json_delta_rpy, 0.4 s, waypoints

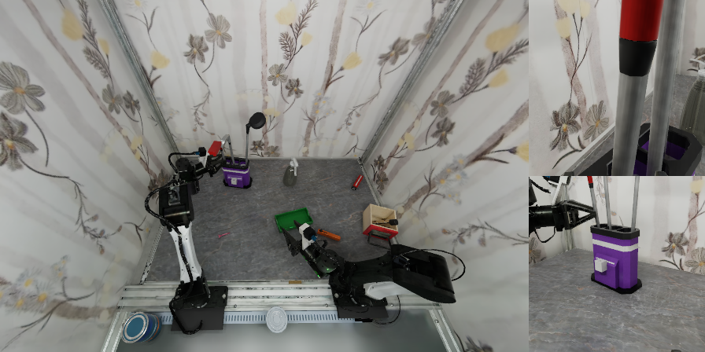R 204 -39 191, 83 55 3, 56 -83 0, 54. L 557 267 204, 51 -86 5, -86 -51 -6, 41. Camera -112 73 897, 63 -2 -78, -1 -100 1

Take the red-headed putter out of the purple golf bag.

{"right": {"position": {"x": -0.7, "y": 1.0, "z": -0.2}, "rotation": {"roll": -0.1, "pitch": 0.0, "yaw": 0.2}, "grip": 0.56}, "left": {"position": {"x": 1.0, "y": -6.0, "z": 13.9}, "rotation": {"roll": 0.5, "pitch": -2.2, "yaw": 0.0}, "grip": 0.41}}
